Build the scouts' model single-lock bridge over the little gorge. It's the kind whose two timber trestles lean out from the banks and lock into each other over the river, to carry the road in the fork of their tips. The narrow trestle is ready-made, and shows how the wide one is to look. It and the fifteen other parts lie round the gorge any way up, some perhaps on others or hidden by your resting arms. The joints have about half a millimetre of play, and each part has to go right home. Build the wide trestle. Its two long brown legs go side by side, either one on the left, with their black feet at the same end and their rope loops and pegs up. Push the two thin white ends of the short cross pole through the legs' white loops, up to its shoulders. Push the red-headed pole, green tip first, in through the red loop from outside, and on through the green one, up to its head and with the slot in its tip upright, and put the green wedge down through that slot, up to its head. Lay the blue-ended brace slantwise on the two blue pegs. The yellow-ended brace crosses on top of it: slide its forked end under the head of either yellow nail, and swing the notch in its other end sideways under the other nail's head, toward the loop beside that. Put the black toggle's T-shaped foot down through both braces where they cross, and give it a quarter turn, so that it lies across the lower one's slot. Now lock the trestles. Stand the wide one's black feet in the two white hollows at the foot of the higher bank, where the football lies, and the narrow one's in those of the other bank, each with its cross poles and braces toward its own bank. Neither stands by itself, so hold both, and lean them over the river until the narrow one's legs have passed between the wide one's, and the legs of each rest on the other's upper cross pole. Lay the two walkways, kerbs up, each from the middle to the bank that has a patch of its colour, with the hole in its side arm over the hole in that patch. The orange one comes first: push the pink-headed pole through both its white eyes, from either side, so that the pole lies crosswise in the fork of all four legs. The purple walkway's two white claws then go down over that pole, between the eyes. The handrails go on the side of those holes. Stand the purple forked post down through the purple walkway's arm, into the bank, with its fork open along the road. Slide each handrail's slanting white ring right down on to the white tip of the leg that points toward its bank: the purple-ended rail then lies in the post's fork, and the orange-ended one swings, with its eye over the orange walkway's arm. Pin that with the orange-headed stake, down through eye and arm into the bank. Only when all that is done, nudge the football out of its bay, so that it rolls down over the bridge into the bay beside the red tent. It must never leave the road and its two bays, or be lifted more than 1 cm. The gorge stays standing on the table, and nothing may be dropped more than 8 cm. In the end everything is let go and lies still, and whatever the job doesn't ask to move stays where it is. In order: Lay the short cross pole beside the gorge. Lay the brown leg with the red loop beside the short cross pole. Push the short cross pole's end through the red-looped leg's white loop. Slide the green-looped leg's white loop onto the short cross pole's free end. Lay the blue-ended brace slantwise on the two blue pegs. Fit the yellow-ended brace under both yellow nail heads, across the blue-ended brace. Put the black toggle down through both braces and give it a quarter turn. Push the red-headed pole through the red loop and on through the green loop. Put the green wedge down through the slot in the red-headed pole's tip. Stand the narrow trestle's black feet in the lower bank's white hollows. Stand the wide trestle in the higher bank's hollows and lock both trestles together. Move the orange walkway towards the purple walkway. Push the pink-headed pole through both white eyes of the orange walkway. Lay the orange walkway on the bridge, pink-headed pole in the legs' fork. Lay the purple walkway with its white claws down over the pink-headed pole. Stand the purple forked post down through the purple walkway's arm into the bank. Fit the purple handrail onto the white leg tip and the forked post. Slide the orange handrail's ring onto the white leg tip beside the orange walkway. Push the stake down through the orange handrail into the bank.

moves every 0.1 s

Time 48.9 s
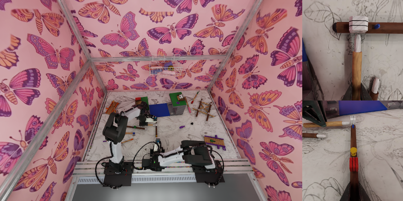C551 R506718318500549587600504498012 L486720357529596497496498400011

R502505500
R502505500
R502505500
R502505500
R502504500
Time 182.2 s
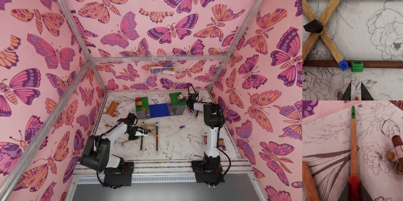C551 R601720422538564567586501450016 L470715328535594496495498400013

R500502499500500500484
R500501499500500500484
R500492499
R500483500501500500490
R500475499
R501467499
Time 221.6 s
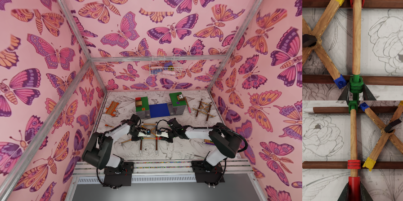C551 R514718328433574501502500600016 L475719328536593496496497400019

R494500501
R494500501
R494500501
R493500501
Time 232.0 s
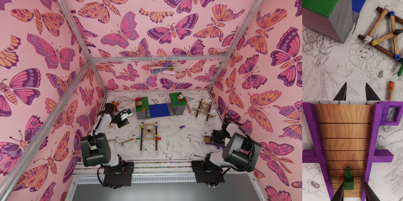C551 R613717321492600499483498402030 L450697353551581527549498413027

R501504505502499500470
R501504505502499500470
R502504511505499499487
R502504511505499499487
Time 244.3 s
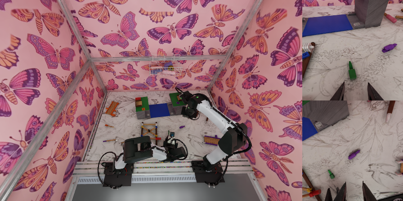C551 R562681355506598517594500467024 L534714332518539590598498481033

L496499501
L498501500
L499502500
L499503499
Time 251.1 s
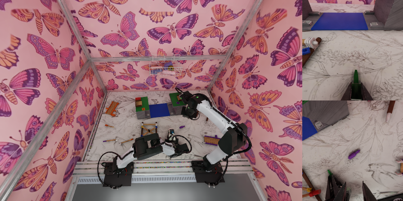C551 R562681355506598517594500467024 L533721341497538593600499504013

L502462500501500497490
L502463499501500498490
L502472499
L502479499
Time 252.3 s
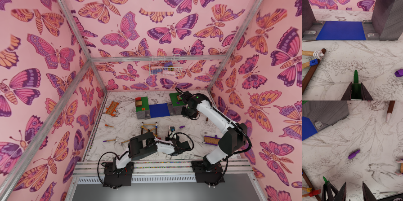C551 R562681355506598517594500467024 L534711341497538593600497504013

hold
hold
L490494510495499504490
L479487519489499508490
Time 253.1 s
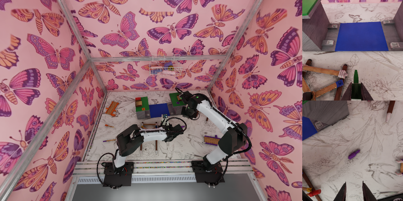C551 R562681355506598517594500467024 L515701354487559579599508510013

R489501489503492499500 L425512485447507517490
R478502478506484499500 L426514472444507513490
R464504468512472499500 L431512459444506505490
R454502468518465500500 L436509449444505499490
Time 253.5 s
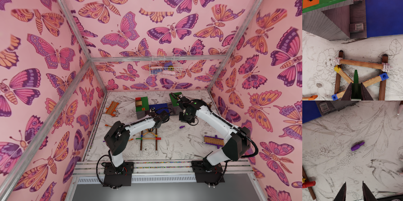C551 R556684345503598520599500485024 L491701352479587545598521504013

R448504473523461501505 L446511439445503493490
R443506479526460502505 L453514432446501490490
R435506484528460504500 L468517434452501487490
R429504485529461506500 L477520437457500485490
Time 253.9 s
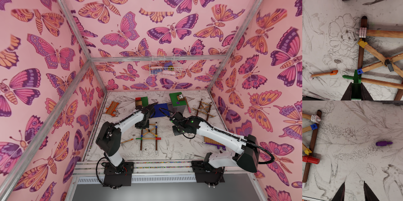C551 R540690331489593536595499530028 L476702340487599504599512501013

R421503484528463508500 L489521448465500485490
R417503482527464510500 L497521459473499485490
R416499481526468512500 L502514470481500489490
R416499480524471513500 L504510477486501492490
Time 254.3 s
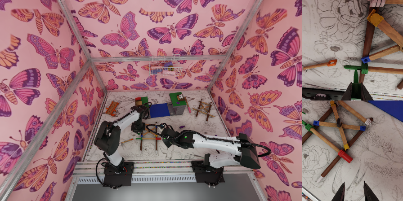C551 R518695320467583545576495565028 L472706332498599484600502501013

R423497481521476514500 L505506483490501495490
R430494483518480514500 L503506485491501497490
R443490488515486514500 L502506486492500498490
R452487491512490513500 L501506486492500498490
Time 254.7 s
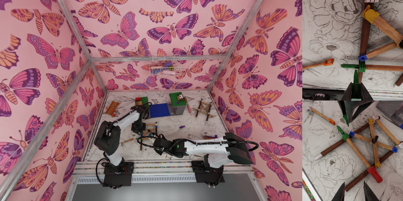C551 R501698313451574546560491580028 L473706331500598482600500500013

R467486497509494511500 L500505487492500499490
R478488501507498508500 L500504490494500500490
R485489503505500506500 L499503493495500500490
R489491503504500505500 L498502495497500501490
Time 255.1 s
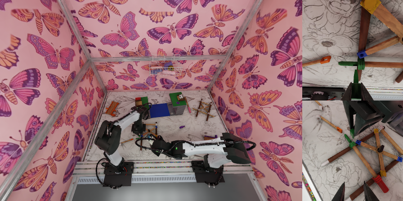C551 R496696312446570546557490581028 L474707329502597478600498500013

R489492502504500505500 L498501497
R489492502503500505500
R491494502503500504500
R494496501502500503500
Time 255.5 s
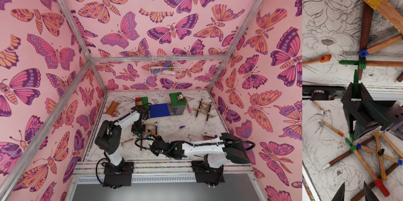C551 R494695312444567548557490581028 L474708328501597476600499500013

R496496501
R498497500
hold
hold
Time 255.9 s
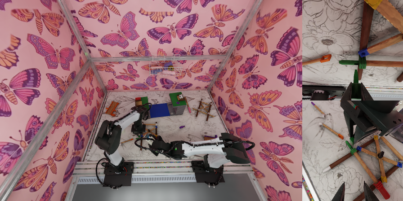C551 R494695312443566549557490581028 L473708328501597476600499500013

hold
L500505499
L501509497499501501490
L501509497
L502508500
L503507502
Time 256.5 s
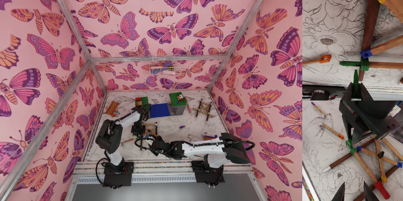C551 R494695312443566549557490581028 L473710327500597474600500500013

L503508503
L503509502
L503510502
L503510503
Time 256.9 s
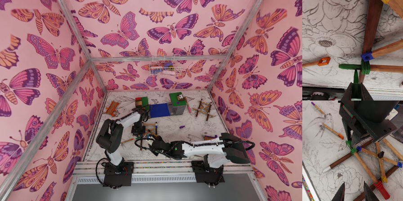C551 R494695312443566549557490581028 L473712326500596473600500500013

L504510505503500498490
L504511507504500498490
L504508506504500498490
L504505506503500498490
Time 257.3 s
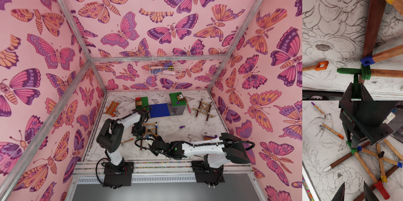C551 R494695312443566549557490581028 L473714327500597474600500500013

L503503505503500499490
L503502505
L503502505
L503502505
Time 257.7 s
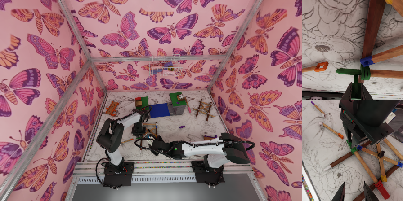C551 R494695312443566549557490581028 L473714327501597475600499500013

L503502504
L502501502
hold
hold
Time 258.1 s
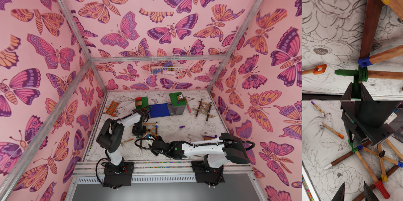C551 R494695312443566549557490581028 L474715328501597476600498499013

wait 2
L502499503
L503498505502500499490
L501498507500499499490
L500498508498499500490
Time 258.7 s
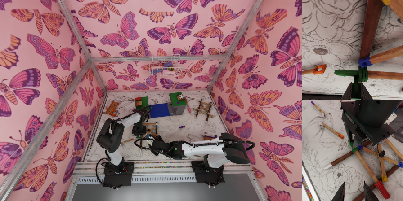C551 R494695312443566549557490581028 L474715328501597476600499500013

L500499506494499500490
L500498504492500501490
L499497501493500500490
L499496500495500499490
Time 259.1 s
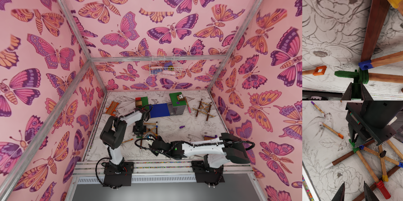C551 R494695312443566549557490581028 L474715329499596471600501500013

L500496497500501498490
L500495495503502498490
L500495495502501498490
L499497496504501498490
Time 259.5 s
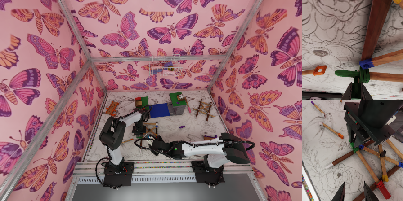C551 R494695312443566549557490581028 L474715328500596472600500500013

L500498498505500498490
L500498499505500499490
L500497499
L500497499
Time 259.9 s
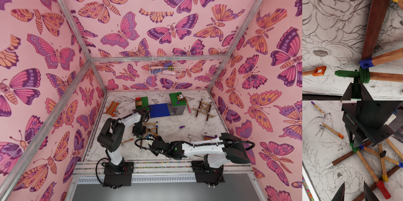C551 R494695312443566549557490581028 L474715328501597476600499500013

L500497499
L500497499
L500497499
L500497499
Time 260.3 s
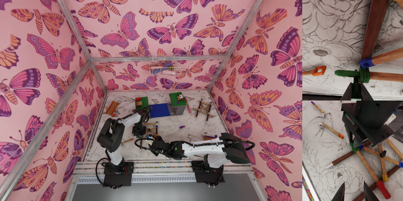C551 R494695312443566549557490581028 L474715328501597477600499500013

L500498499
L500498499
hold
hold
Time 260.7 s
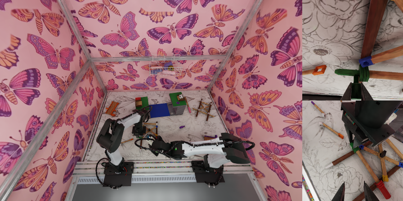C551 R494695312443566549557490581028 L474715328501597477600499500013

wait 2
L501493501500500499490
L502487503501501499490
L502483502
L502482503
L501484501500500499490
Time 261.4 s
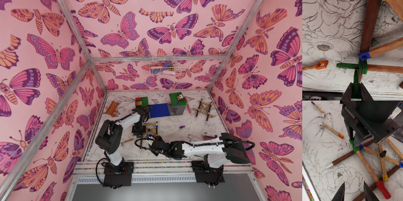C551 R494695312443566549557490581028 L474711328502598478600498500013

L499486499498500500490
L499490499
L500493501
L501495502
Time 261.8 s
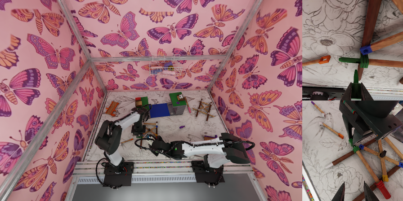C551 R494695312443566549557490581028 L473709327501597476600500500013

L501495503
L502496504
L502496504
L502497503
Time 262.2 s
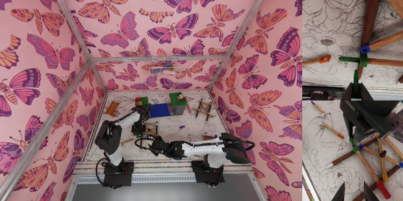C551 R494695312443566549557490581028 L474708328501597477600499500013

L501498501
hold
hold
hold
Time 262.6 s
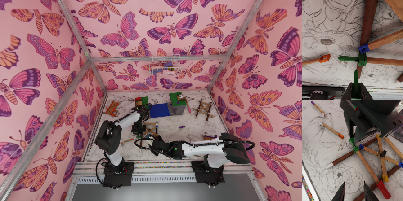C551 R494695312443566549557490581028 L474708328501597476600499500013

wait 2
L499502503498501500490
L499504505496501501490
L498506507494501501490
L499508504491503501490
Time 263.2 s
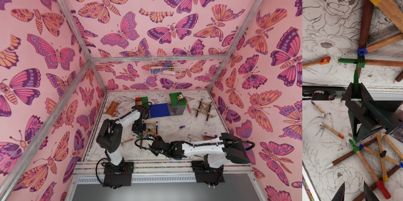C551 R494695312443566549557490581028 L474708330502597475600498499013

L499508502489504501490
L499506499492504501490
L499504497494502501490
L498503495496501501490
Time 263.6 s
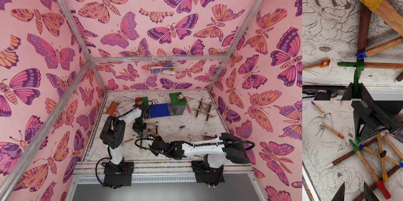C551 R494695312443566549557490581028 L475709331501595469600498496013

L498503495496500501490
L498504497497500501490
L498504497
L498504498
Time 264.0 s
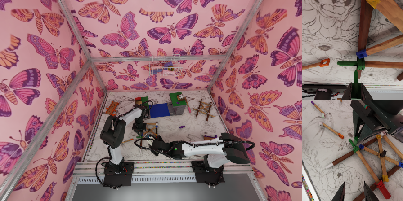C551 R494695312443566549557490581028 L474709330500595468600498495013

L498503498
L499502498
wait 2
L498505497498500501490
L497508496
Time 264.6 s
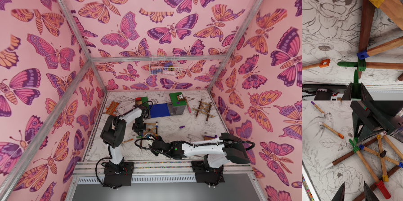C551 R494695312443566549557490581028 L474710330500594467600499496013

L497509496
L497509498
L500509501
L501510503
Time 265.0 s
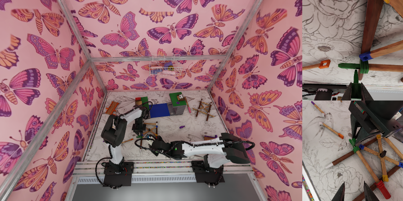C551 R494695312443566549557490581028 L473711329499594465600499496013

L501511502
L502511503
L503511504503500499490
L503508504503500499490
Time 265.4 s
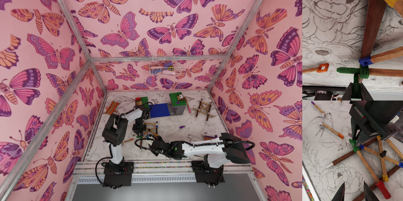C551 R494695312443566549557490581028 L473714330499593464600500496013

L502506504503500499490
L502504504
L502504504
L502504503
L502504504
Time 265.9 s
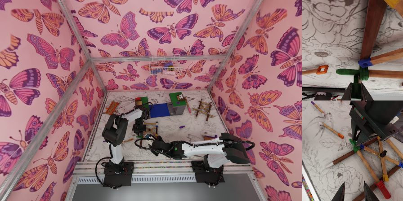C551 R494695312443566549557490581028 L474714330499594465600499496013

L502504503
L501502502
hold
hold
